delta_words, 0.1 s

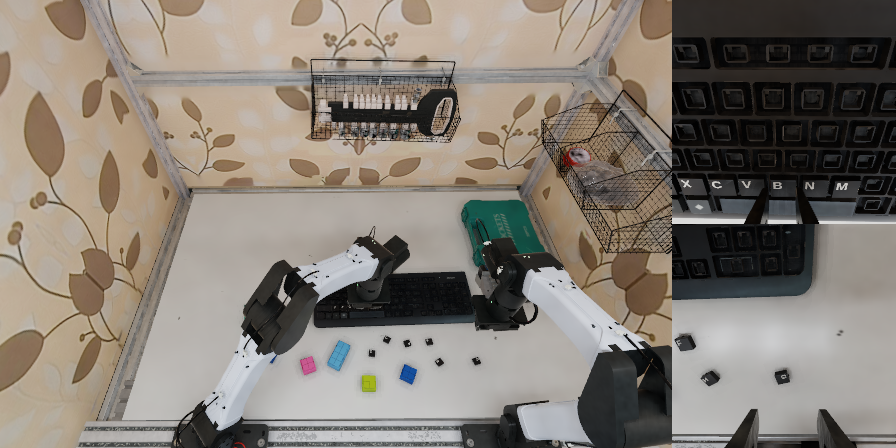R 336 802 342, -1 100 -1, 100 1 -1, 36. L 67 874 433, -3 100 5, 100 3 3, 16. Camera 905, -1 78 63, 100 1 0

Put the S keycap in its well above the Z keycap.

R right 0 tipaway 0 open 1 L right 1 up 11 away 1 tipright 1 open 1
